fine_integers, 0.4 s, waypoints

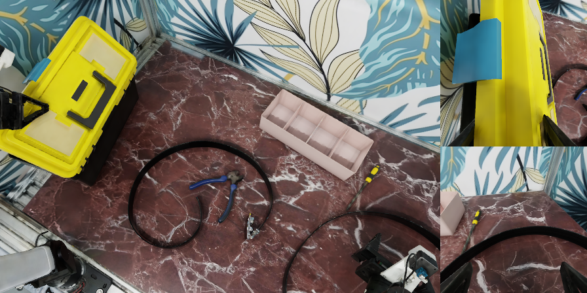R 385 -326 103, 91 -23 -33, -23 -97 5, 93. L 255 475 266, 63 -4 -78, 16 -97 17, 65. Camera 166 -20 748, 36 21 -91, 48 -88 -1
38539,-32573,10309,24179,-2419,17030,9280,25535,47514,26632,28411,3151,10018,6452

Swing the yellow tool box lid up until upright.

38538,-32575,10313,24177,-2421,17030,9280,25892,44465,28170,31215,2068,10422,2362
